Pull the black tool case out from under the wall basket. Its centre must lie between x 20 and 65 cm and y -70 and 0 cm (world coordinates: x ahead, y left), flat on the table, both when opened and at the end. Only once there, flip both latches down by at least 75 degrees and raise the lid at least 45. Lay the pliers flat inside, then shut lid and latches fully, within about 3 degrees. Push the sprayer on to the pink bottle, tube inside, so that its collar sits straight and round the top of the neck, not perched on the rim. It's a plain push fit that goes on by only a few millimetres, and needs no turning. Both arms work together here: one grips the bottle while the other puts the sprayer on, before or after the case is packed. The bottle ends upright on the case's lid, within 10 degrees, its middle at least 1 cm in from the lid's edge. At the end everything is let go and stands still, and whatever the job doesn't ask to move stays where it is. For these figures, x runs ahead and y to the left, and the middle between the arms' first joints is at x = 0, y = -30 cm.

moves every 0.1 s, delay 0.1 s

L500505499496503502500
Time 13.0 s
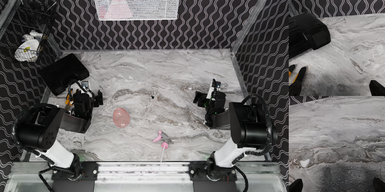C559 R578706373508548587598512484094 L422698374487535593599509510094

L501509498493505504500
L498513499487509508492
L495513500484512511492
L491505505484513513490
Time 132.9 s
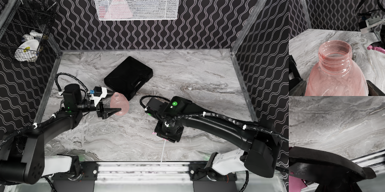C559 R518686306494600497593504462030 L468670347597512519520498402078

R493481516510487506490 L496506536497503501490
R492480518511487506490 L496506536496504501490
R491479519512487507490 L496507536496504501490
R489478520512487508490 L496509536496503501490
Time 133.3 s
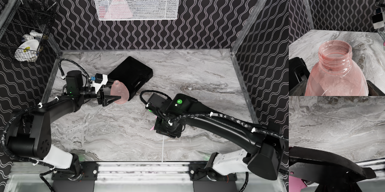C559 R515679310488599506596513475030 L468668361598512517517500401078

R489477522513487508490 L496512535495503501490
R488477522513487508490 L496514535494503500490
R486476523514487509490 L495515536494503500490
R485475524514486510490 L495516536493503500490
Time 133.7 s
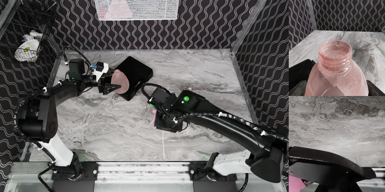C559 R513673314480597514597522487030 L467668375598513515515500401078

R485476523514487510490 L495516534493503500490
R484474524514487510490 L495515534496503500490
R483473524515486510490 L495515535498502500490
R482473523514487510490 L496515533499502500490
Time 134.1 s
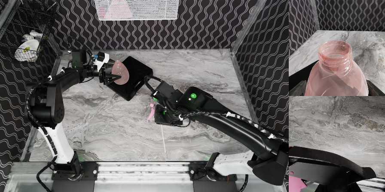C559 R511667319472594521596528499030 L467668387598513513513501401078

R480468525516485513490 L496524521
R478464527518483514490 L497532509496501499490
R476459530520481516490 L497538499494501499490
R473456531521480517490 L497539497493500499490
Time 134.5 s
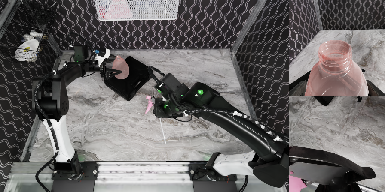C559 R509659325462588529593535514030 L467671395598513512512503401078

R472457532522479518490 L497533496494500500490
R471457532522478518490 L497526496494500500490
R470458533523478518490 L497520497495500500490
R469456534524478518490 L497519497495500500490
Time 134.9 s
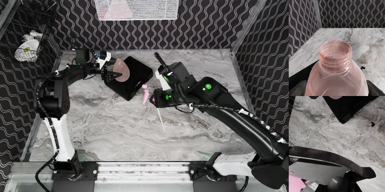C559 R504649334445575536583543536030 L467675394598513512512502401078

R467459536524478518490 L497518497495500500490
R467463538524478517490 L497518497495500500490
R467466539524478517490 L497517497496500500490
R467467540524478517490 L498513497496500499490
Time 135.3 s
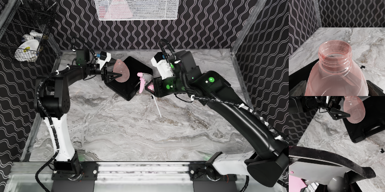C559 R499641344431561538570544556030 L466678394598513512512500401078

R468466540525478517490 L499507498
R468466540526478517490
R469468539526478517490
R470469539526478517490
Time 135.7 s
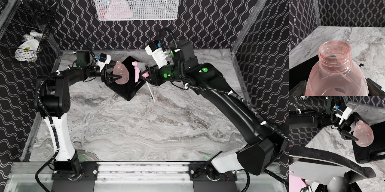C559 R493636356419546535555541573030 L466680394599513511512498401078

R472470539526478517490
R473471538526478517490
R475472536526478517490
R476473535526478516490
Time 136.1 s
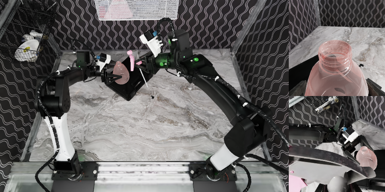C559 R486632369409530528537534586030 L466680394599512511512498401078

R477474534526478516490
R478476533525479516490
R477482531523481514490
R477488530521483512490
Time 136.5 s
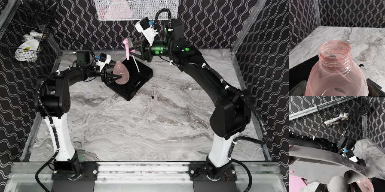C559 R479626381402514517519521596030 L466680394599512511512498401078

R474494525518486510490
R473499521514489508490
R471503513511492506490
R471504507509493505490
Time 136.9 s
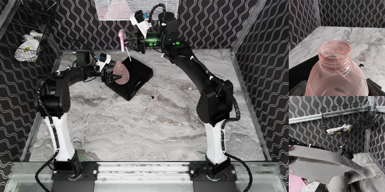C559 R472625390401506510511510599030 L466680394599512511512498401078

R472505502507494504490
R480505501506495503490
R485507503505496503490
R487508504505497502490
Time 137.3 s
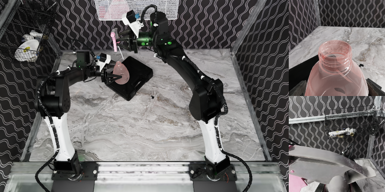C559 R466625389400503506506507600030 L466680394599512511512498401078

R486509505504497502490
R485510503504497502490
R485512503503497502490
R486513503503497501490
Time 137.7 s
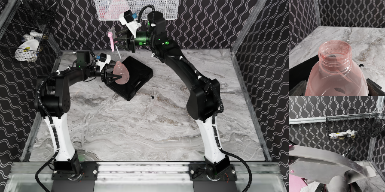C559 R463625388400502504504505600030 L466680394599512511512498401078

R486512504503497502490
R489511504503498502490
R492511504502498501490
R494510505502498501490
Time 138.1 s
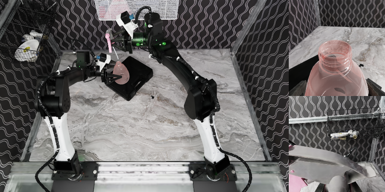C559 R460625388400502503503505600030 L466680394599512511512498401078

R495510505503499501490
R495512505
R495514505
R496513504
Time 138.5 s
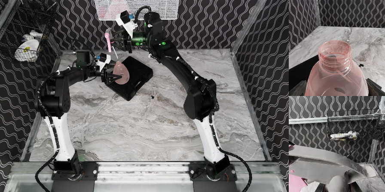C559 R460625389400501503503504600030 L466680394599512511512498401078

R496510503
R498504500
hold
hold
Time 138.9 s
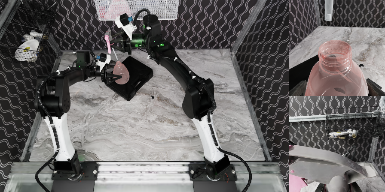C559 R459628390400501503503503600030 L466680394599512511512498401078

hold
hold
hold
hold
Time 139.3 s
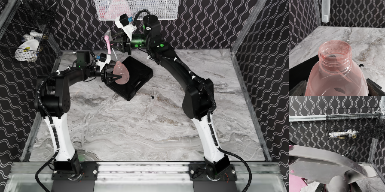C559 R459628390400501503503502600030 L466680394599512511512498401078

R501498499
R501498499
R502498498501499501490
R503498497502499502490
R505501496502499502490
R507499494503500502490
R508497493505500503490
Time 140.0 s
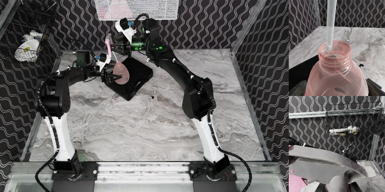C559 R458636390400503502502505600030 L466680394599512511512498401078

R509492493507500505490
R510493496508500506490
R510498500507500506490
R511504503506500506490
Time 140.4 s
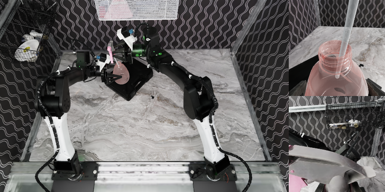C559 R459644389400502501501504600030 L466680394599512511512498401078

R512507506505500506490
R512512509504500505490
R511517510502501503490
R508520510
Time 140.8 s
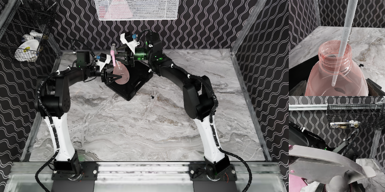C559 R461646389400498501501499600030 L466680394599512511512498401078

R505525508
R503526507
R503524506497500500490
R503521506497500500490
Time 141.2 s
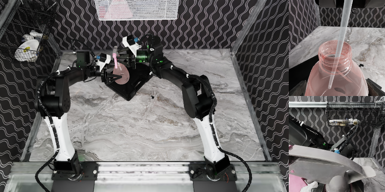C559 R462652390400497501501499600030 L466680394599512511512498401078

R503519506497501499490
R503518506496501499490
R504518506496501499490
R504518507497501499490
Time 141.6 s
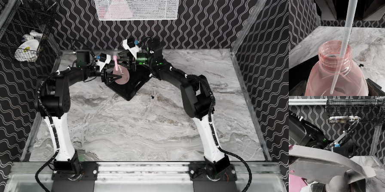C559 R462655390400497501501499600030 L466680394599512511512498401078

R503518507496501499490
R503516507497501499490
R504514507497501499490
R504512506497501499490
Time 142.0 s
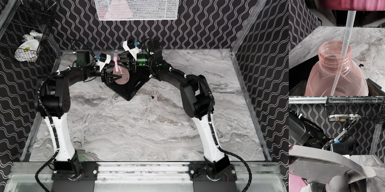C559 R462656390400498501501500600030 L466680394599512511512498401078

R504511506497501499490
R504511506497501499490
R504510506497501500490
R503510506
R502508504
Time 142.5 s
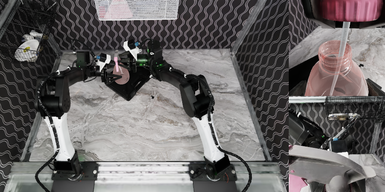C559 R462658391400498501501501600030 L466680394599512511512498401078

R500504501
hold
R499496499
R499497499
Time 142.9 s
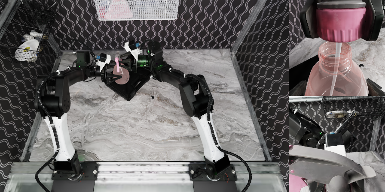C559 R463660392400498502502503600030 L466680394599512511512498401078

R500497499
R500497499
R500497499
R500497499
R500498500
R500498500
R500498500
R500498500
R500498500
R500498500
R500498500
R500498500
R500498500
R500499501
R500500502
R499501503
R498503504
R498505505
R498508506
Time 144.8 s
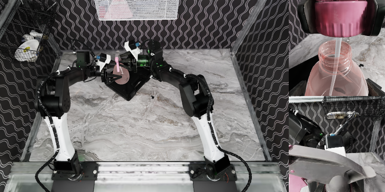C559 R463659392400497502502502600030 L466680394599512511512498401078

R498515505
R498519505
R498516503
R498512502
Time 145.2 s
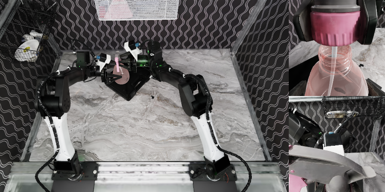C559 R462661392400498502502503600030 L466680394599512511512498401078

R497508501
R496508500
R495508499
R494509499
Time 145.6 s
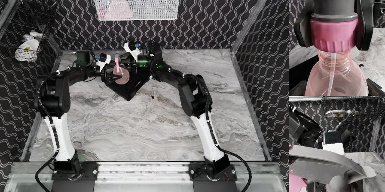C559 R462661392400497502501502600030 L466680394599512511512498401078

R493509497
R492509496
R491509495
R491510495
R492512495499501498490
R491514494498500498490
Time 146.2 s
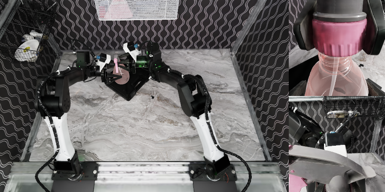C559 R461661392400497502502502600030 L466680394599512511512498401078

R493517495497500496490
R495519496496499495490
R496520496495499495490
R497520498495499495490
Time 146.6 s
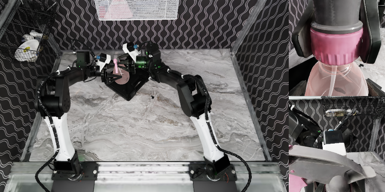C559 R461663392400498503503502600030 L466680394599512511512498401078

R499520499495499495490
R500521500495499494490
R501522501494499494490
R501522501494499494490
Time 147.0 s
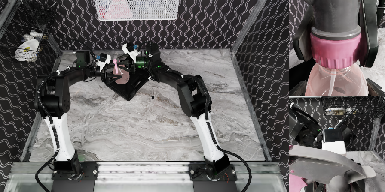C559 R461663392400499503503501600030 L466680394599512511512498401078

R501522500493499495490
R500522500493499495490
R500522499493499495490
R499521499493499495490
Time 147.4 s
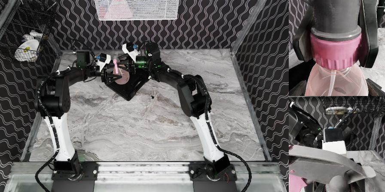C559 R460663392400500502502501600030 L466680394599512511512498401078

R499522499493500495490
R500521499493500496490
R500520500494500496490
R501515500495500498490
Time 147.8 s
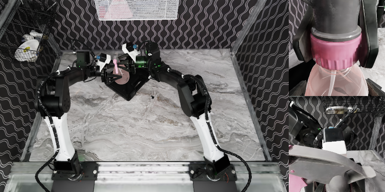C559 R460663392400500502502501600030 L466680394599512511512498401078

R501510500497500500490
R502505500498500501490
R503502500498499502490
R504502501498499503490
R505501501499499503490
R506502502
R506502502
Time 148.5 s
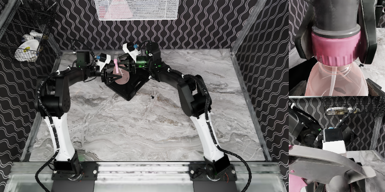C559 R461663392400499501501502600030 L466680394599512511512498401078

R506502503
R506502503
R507504505500501501490
R507506506500502500490
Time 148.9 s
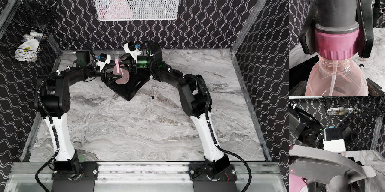C559 R462663392400499500500502600030 L466680394599512511512498401078

R505509504499502499490
R502512503498502498490
R500513502497502497490
R499516501496502496490
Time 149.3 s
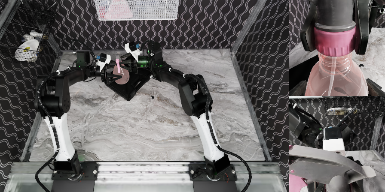C559 R463663392400499500500502600030 L466680394599512511512498401078

R497518500495502496490
R496519499495501495490
R497519499494501495490
R497519500494502495490
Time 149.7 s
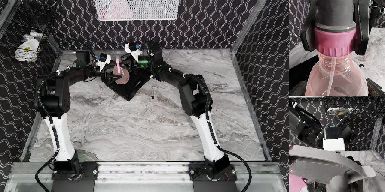C559 R463663392400499500500500600030 L466680394599512511512498401078

R497519499494502495490
R497519500494502496490
R497519500494502496490
R497519500493502496490
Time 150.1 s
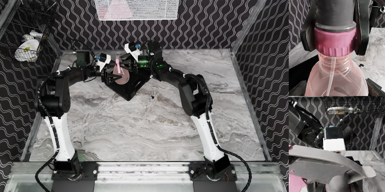C559 R463663392400500500500500600030 L466680394599512511512498401078

R498519500493502496490
R498519500494502496490
R497519500493502496490
R497514500495502498490
R497508500496502500490
R497504499497502501490
R497501499498502502490
R496501499498502502490
R494502499
R493502498
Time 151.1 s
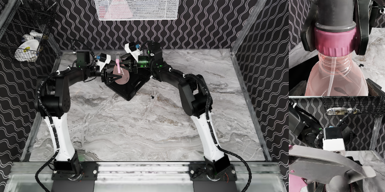C559 R463663392400499501501501600030 L466680394599512511512498401078

R491502497
R490503496
R489503496
R492507497498501499490
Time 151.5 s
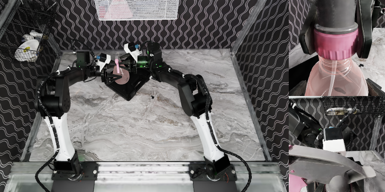C559 R462663392400499502502502600030 L466680394599512511512498401078

R494510496498500498490
R494511496498499498490
R496512497497499497490
R497514499497500496490
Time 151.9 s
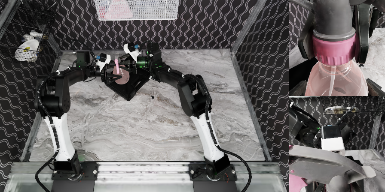C559 R462664393400500502502503600030 L466680394599512511512498401078

R499516500496500496490
R500516501496500496490
R500516501496500496490
R500516501496500496490
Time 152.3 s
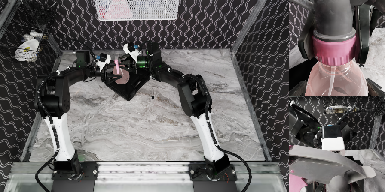C559 R462664393400501502502502600030 L466680394599512511512498401078

R499516500495501497490
R499516500495501497490
R500516501495501497490
R500516501495501497490
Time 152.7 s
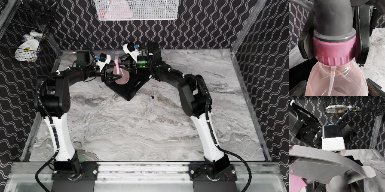C559 R462664392400501501501501600030 L466680394599512511512498401078

R500515501495501497490
R500515501495501497490
R500508501495501498490
R500501501495500499490
R500501501495500499490
R500501501496500499490
R500501501496500499519
R500502501496500499519
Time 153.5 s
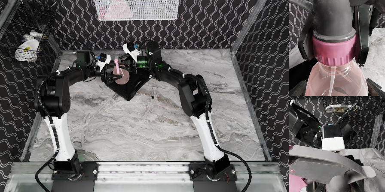C559 R462664392400503501501504600034 L466680394599512511512498401078

R500500501497500500513
R500494501
R499490500503500502500
R499490500504500502500
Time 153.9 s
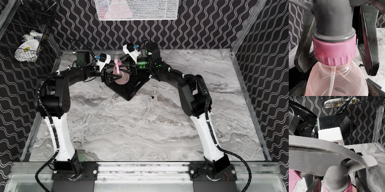C559 R462667392400505501501510599048 L466680394599512511512498401078

R500490501504500502500
R500491501504500502500
R505490500504500502500 L500499499
R509490498504499502500 L500498500
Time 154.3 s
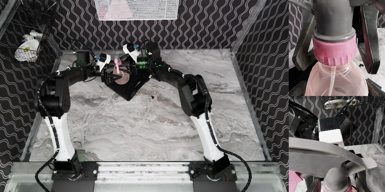C559 R462666392400504501501508600048 L466680394599512511512498401078

R517492497503499501500
R524493497
R531489497 L500498499500500500516
R534477495502499501500 L500498500500500500516
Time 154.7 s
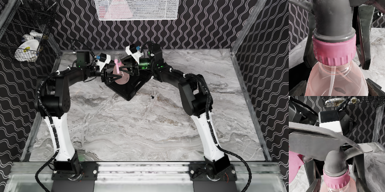C559 R467670393400504501501510599048 L466680394599513512512498401081

R535469493504498502500 L500498500500500500512
R535466491505498502500 L501495498
R539467492505499502500 L501493498502502498500
R542470494504500501500 L501493498502502498500
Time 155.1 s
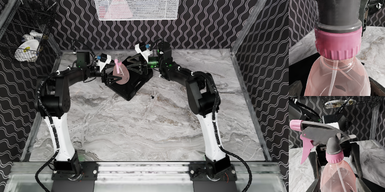C559 R478666393400504501501511599048 L466681394598515513514496401093

R533475495504500501500 L501493498502502498500
R519479494504500501500 L496496492501503498500
R507484491503499501500 L490498486499504499500
R500487490503498500500 L481498484499504499500
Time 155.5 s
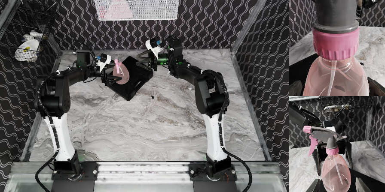C559 R487663395400503503503509600048 L465682392598514511512495401093

R499486490503498500500 L473494486499503499500
R499485491503499500500 L467488485499502498500
R499485491503499500500 L468489480496502498500
R499487492 L478492478495502497500
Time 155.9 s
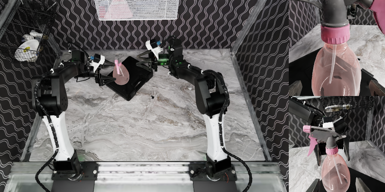C559 R487662394400503502502508600048 L456679391598515511511498401093

R499491494 L483492484496502497500
R499499497 L485491491498501497500
R500505500 L484488499
R500506501 L483488499500499497500
